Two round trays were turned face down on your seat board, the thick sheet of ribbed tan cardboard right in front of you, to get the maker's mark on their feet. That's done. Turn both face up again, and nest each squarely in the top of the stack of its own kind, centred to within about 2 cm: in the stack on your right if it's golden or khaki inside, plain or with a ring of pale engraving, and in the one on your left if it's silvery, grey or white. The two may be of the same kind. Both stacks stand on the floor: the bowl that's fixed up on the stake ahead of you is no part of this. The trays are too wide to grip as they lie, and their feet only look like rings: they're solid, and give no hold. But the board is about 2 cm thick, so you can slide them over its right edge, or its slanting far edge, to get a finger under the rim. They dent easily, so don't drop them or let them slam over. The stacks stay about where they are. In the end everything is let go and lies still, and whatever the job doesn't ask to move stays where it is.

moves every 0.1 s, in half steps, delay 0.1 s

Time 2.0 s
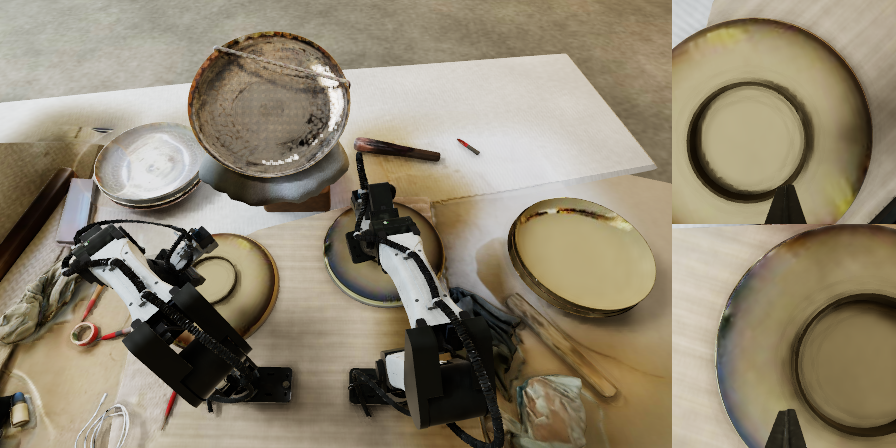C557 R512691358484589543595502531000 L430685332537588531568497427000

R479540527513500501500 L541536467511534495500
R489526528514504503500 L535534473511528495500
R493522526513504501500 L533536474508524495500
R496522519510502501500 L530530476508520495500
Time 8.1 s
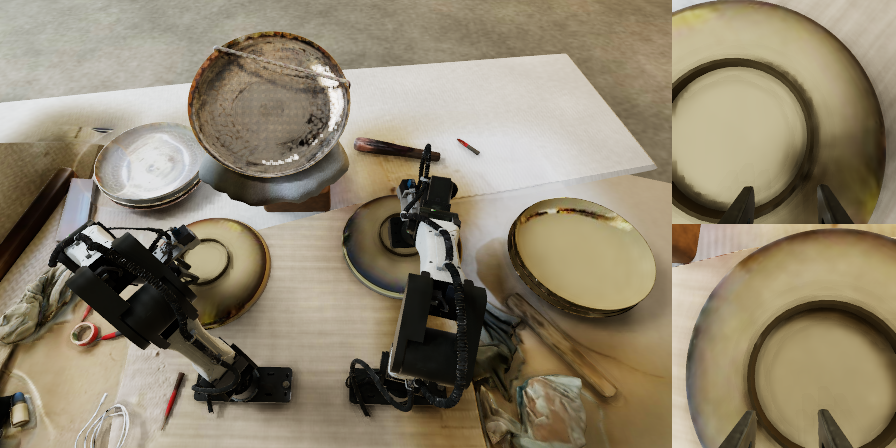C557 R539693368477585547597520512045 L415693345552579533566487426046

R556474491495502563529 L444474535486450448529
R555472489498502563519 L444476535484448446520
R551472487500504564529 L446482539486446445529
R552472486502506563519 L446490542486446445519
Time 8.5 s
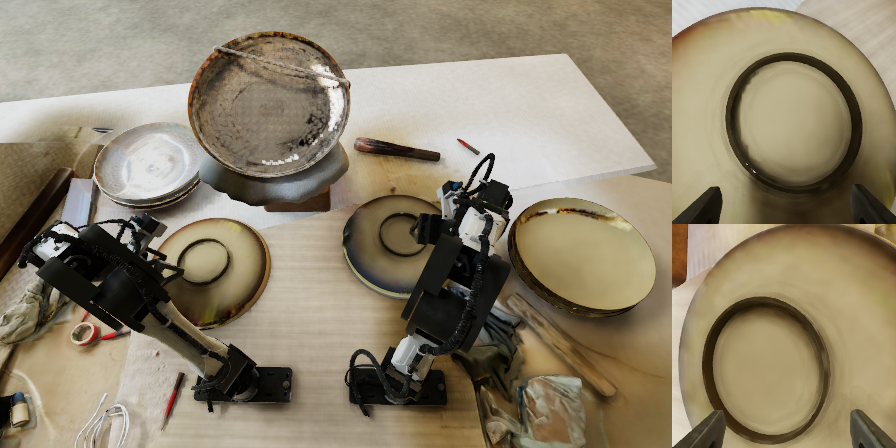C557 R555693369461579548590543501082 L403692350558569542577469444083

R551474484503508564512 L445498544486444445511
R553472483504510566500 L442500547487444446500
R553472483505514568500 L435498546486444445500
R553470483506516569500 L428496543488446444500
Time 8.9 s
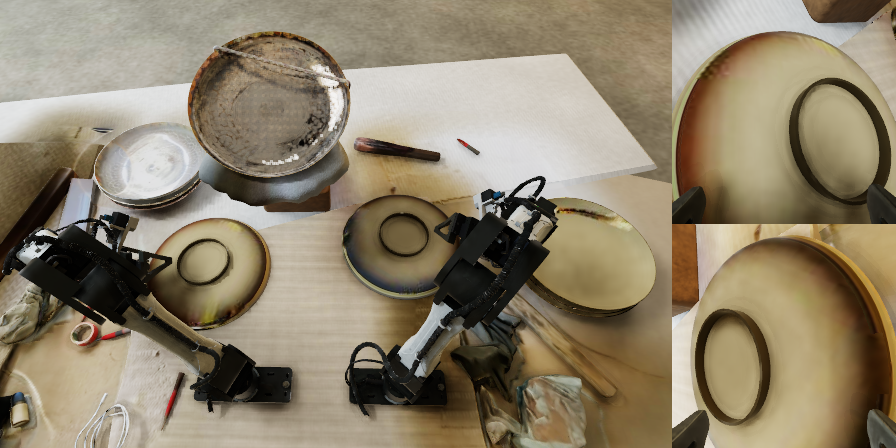C557 R570695367448569551577564492093 L392695356559560554580450467094

R522478486507510555500 L449504532489460453500
R493488493507504541500 L479512518490474459500
R471492495507500529500 L501516509491486468500
R471496499508500523500 L504518510493492474500
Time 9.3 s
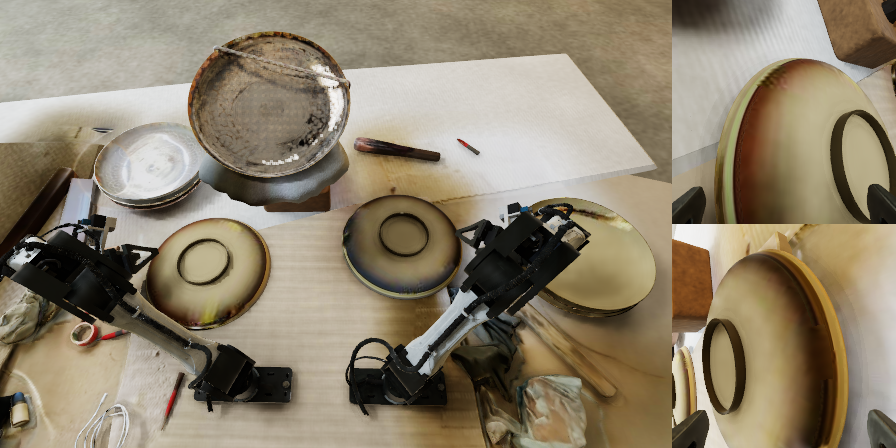C557 R577698365442560555566574489093 L385698359560552561575437480094

R473494498505500523500 L503510508495494482500
R474492500504500521500 L502502506496494486500
R479486501506500517500 L502494506497496488500
R481482503506500517500 L502492506497496488500
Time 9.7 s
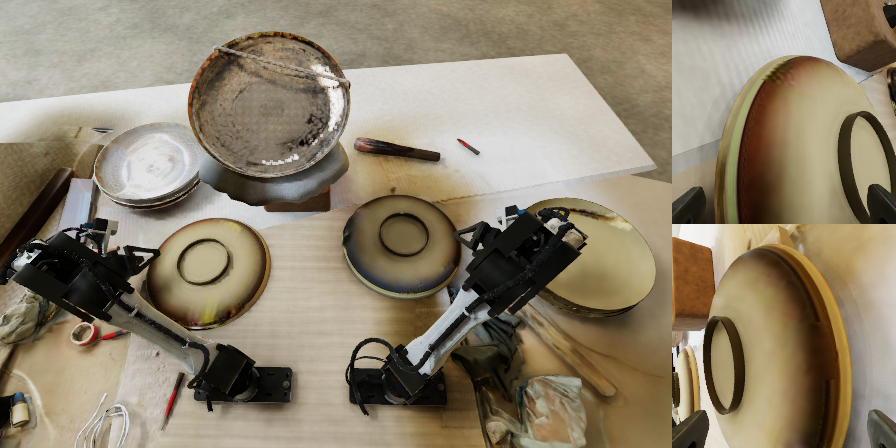C557 R575699365440559554564576488093 L385701360561551560573434482094

R481482503506500517500 L502492506498496489500
R481482503506500517500 L503494505497496488500
R481482503506500517500 L505494504497496488500
R481482503506500517500 L505494504497496488500
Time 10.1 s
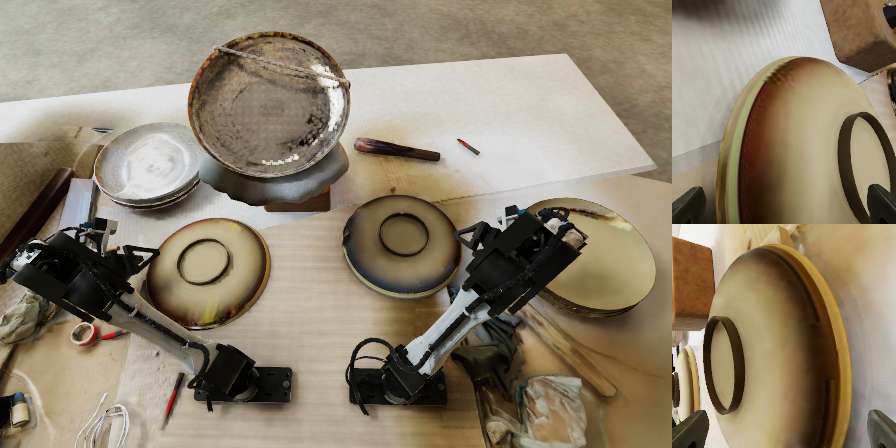C557 R575699365440558555564576489093 L385700360561551561573435482094

R481484500505500516500 L505494504497496488500
R483484499501500513500 L505494504497496488500
R486486497499500510500 L505494504497496488500
R489490498498500508500 L503496505498496489500
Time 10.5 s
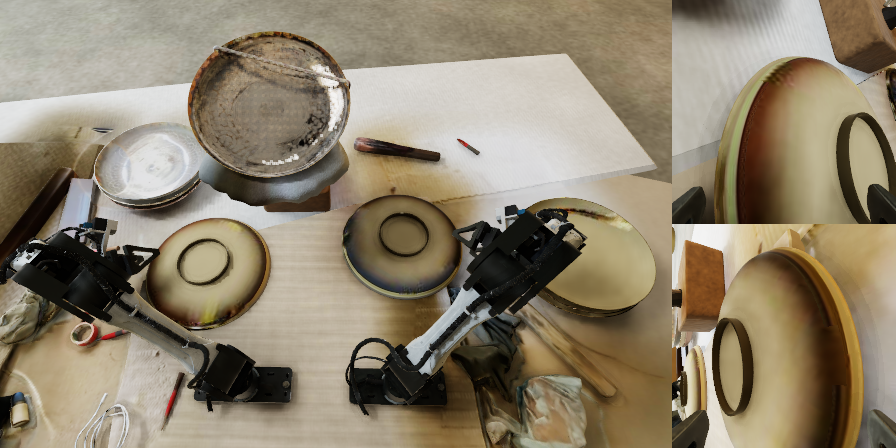C557 R574698365438555556561578491093 L385700360561550561572433483094

R491490496498500508500 L503498505498498494500
R491492496497500507500 L502498503
R491492496497500507500
R492492498497500507500
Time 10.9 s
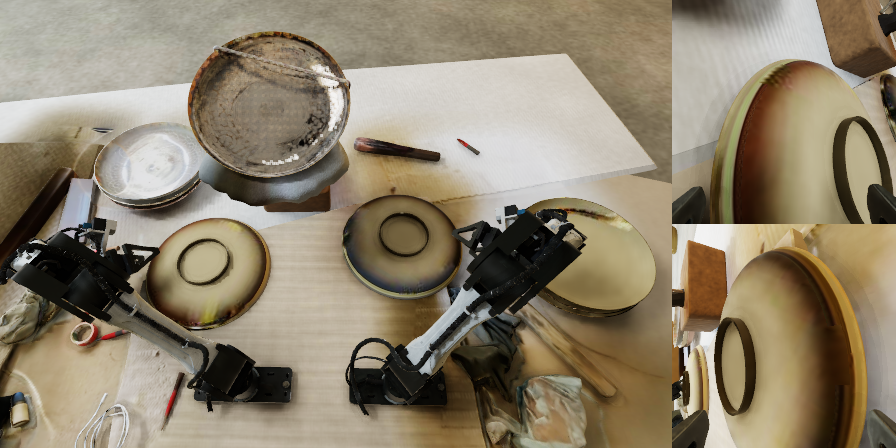C557 R574698365438554556561579492093 L385700360562549561571431484094

R492492498497502507500
R492492498497502507500
R492492498497500507500
R493492497497500507500
R492492498497500507500
R493492497497502507500
R493492497499502506500
R493492497499500506500
R493508497499504506500 L499516491494496494500
R495524496499506506500 L499530484488494489500
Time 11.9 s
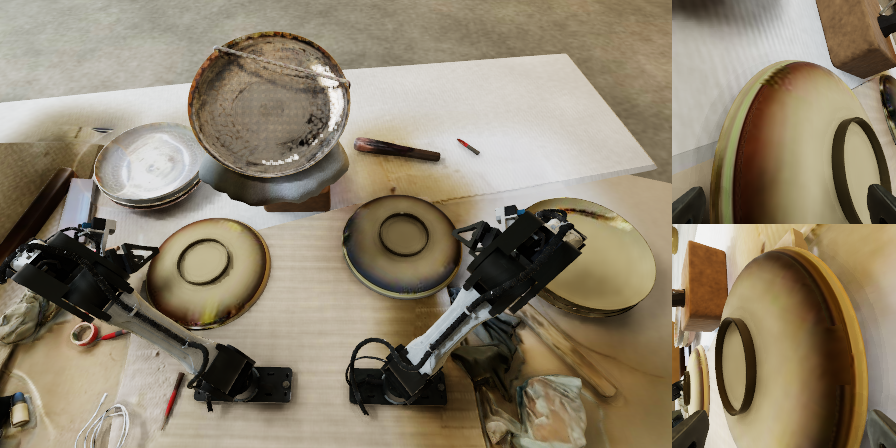C557 R574698365437554556561579492093 L385700360562549561570431485094

R495538496499508506500 L505540482484492486500
R502546499498512504500 L510544482483492487500
R498538508499510503500 L518536491486494492500
R494530516500510500500 L522534500490498499500
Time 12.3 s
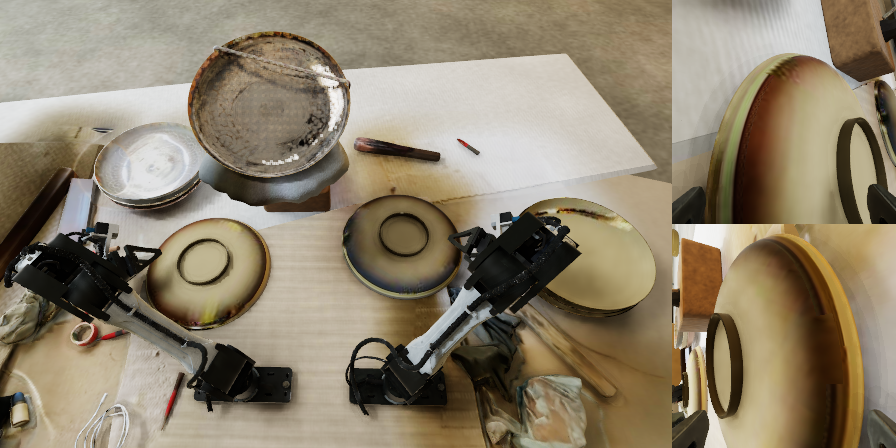C557 R572704364438553557559580489093 L387704359564548561564424492094

R489520524502508499500 L525532510495500503500
R481514529 L522526517498502508500
R479506530 L526520522500502512500
R482502531 L529512524501502509500
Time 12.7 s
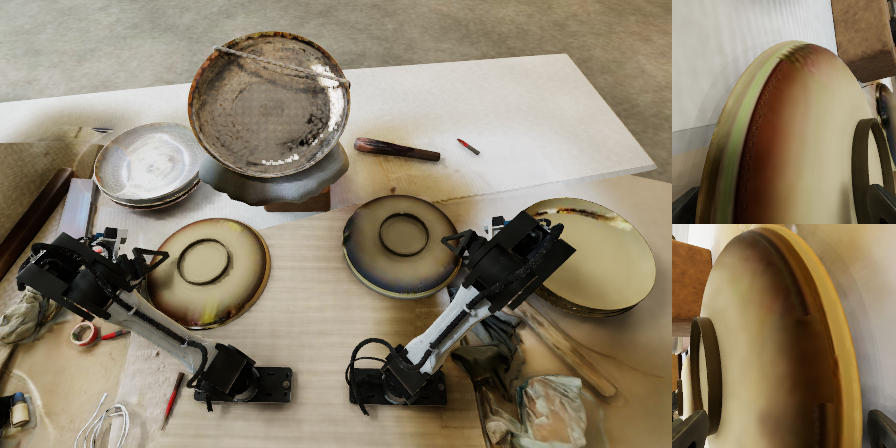C557 R568708367438553558557581488093 L390708360564547561562422495094

R482504528 L525500510500500507500
R480508525498502494500 L521490499498500504500
R486500516497502495500 L518464479494494499500
R496490505496502498500 L516438466494490494500
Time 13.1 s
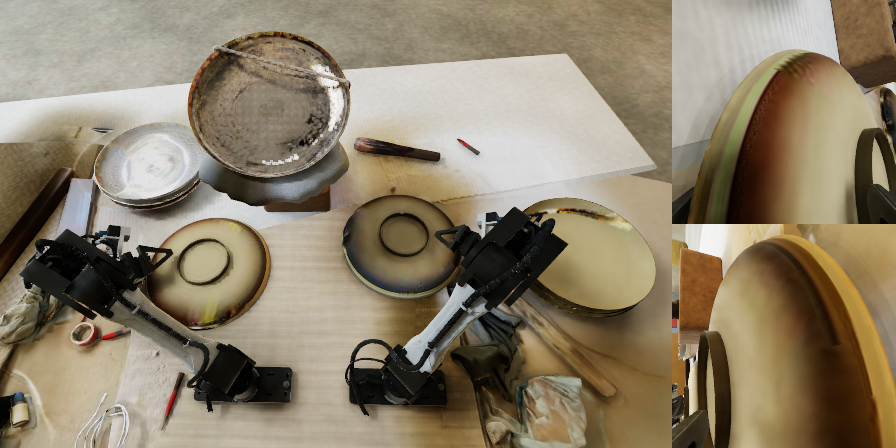C557 R565708371437549560555583490093 L391708362562548563565424494094

R501466494498504504500 L519404448494482487500
R504442491499506510500 L525370432492476479500
R501410487500508519500 L536346418493466471492
R503412493504508514500 L534376442497474476492
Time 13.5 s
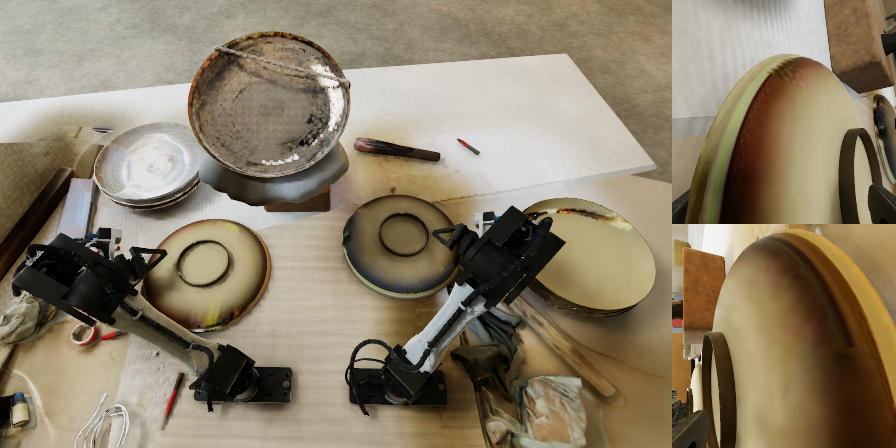C557 R564707370435548559552585487093 L390697354556547568563422503092

R503382493509510518500 L542374450504472476495
R500354496514512522492 L543390463509472477491
R498328497519514526492 L546392464513468480491
R496350500518510521479 L539412475510476482487
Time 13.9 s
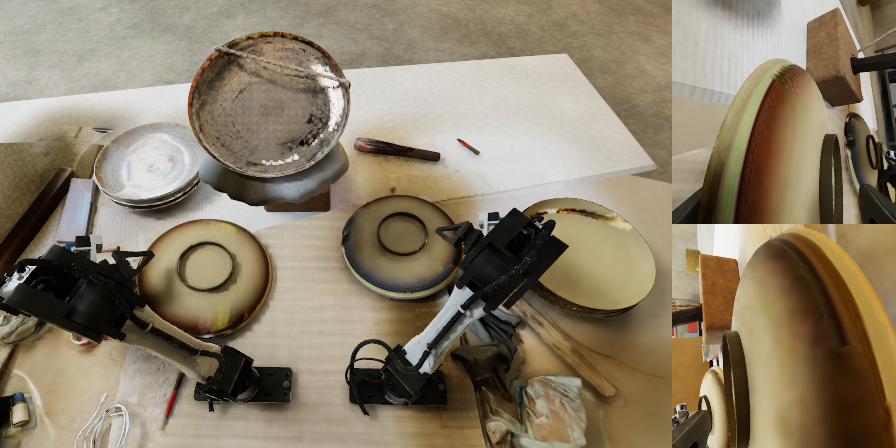C557 R564700368434544560545588484089 L392686347550544575557419509082

R487354499518512524483 L538418481511476484491
R479354497517514527491 L535420480512474485495
R465346496517514530482 L543418478512470485491
R456340497517516530482 L547416477511470488491
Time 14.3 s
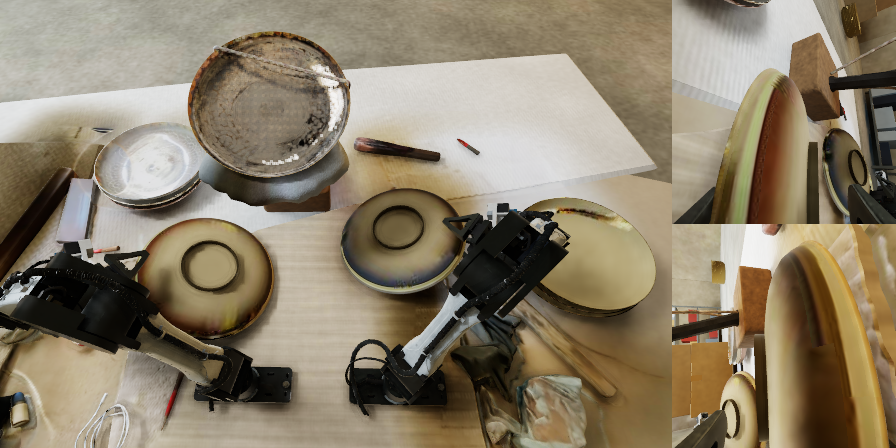C557 R563684368433535566536592488063 L396676343542537583550415513068

R458364498513514527490 L541428486511476488495
R449380502510512527482 L539436487511478488490
R443390510511510524482 L538440485510478486491
R446400513511510521490 L538444485510480489495
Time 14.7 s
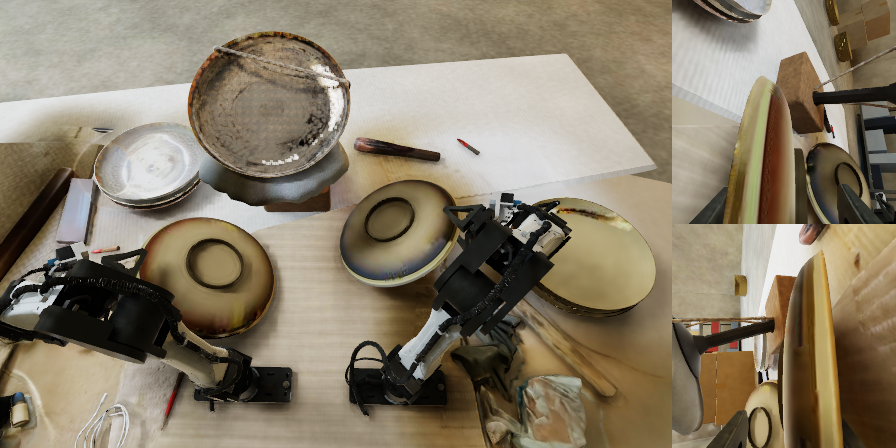C557 R557671368435528571527596487037 L400669340534533588545412516055

R436394522514506517484 L562424496510482486482
R429394531514506515484 L583408507513482483482
R429402531513504513480 L595406518510490479475
R441408530514504508488 L593416526509500480484
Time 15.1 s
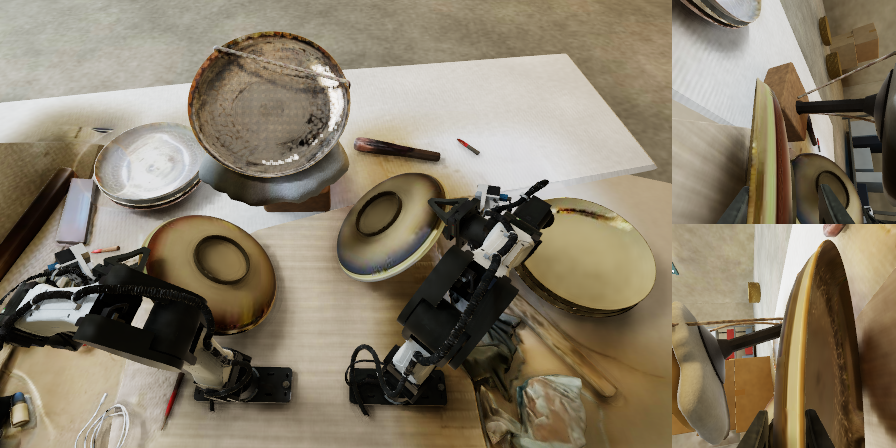C557 R544662370435522572519597487016 L409658340527529592538409518030

R462418529514504503493 L580436532508506479492
R482440521510506501500 L551460520507502481500
R489450516511508495490 L543470515507504488488
R493454512513508491491 L539474513507508496488
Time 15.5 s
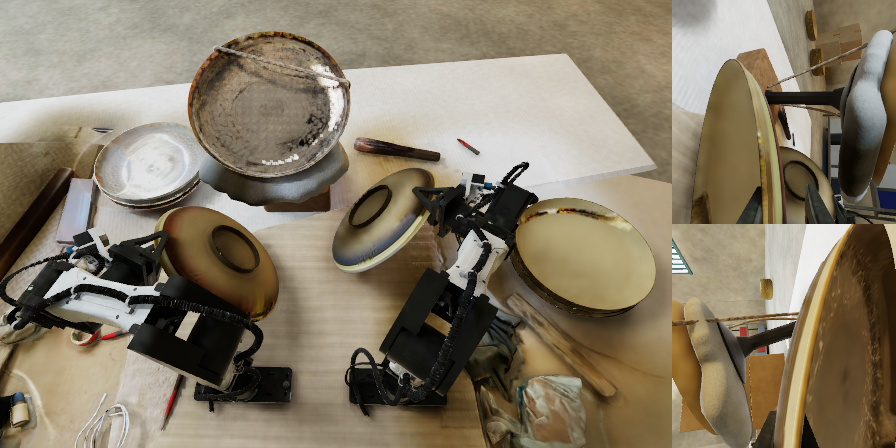C557 R539657373434519572514598487009 L418651343534526591528405517020

R488452508515506490493 L541472516509512499493
R483450506518502491493 L539470513509510504500
R482450505520500490493 L535470511510508505500
R483450504520498490493 L530470507511506510500
